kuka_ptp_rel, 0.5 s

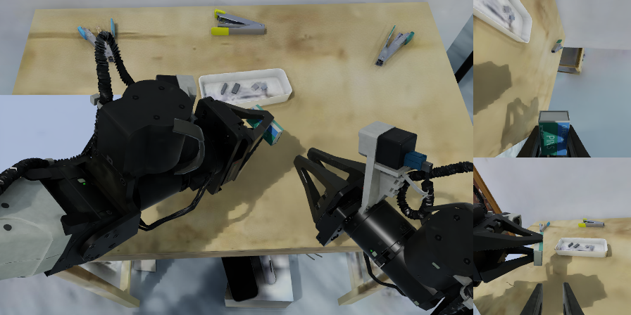R joints 41 89 7 76 4 18, 271 -86 127, 79 60 -8, 56 -77 -30, 20. L joints -46 93 43 27 4 -88, 313 -25 140, 59 -71 -38, 25 -29 92, 25. Camera 57 5 555, 45 0 -89, 0 -100 1

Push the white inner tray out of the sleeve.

R: PTP_REL {A1 0.15, A2 0.17, A3 0.02, A4 0.14, A5 0.15, A6 0.21}
R: GRIP(21.3)
L: PTP_REL {A1 -0.02, A2 0.07, A3 -0.10, A4 0.12, A5 0.02, A6 -0.19}
L: GRIP(21.9)
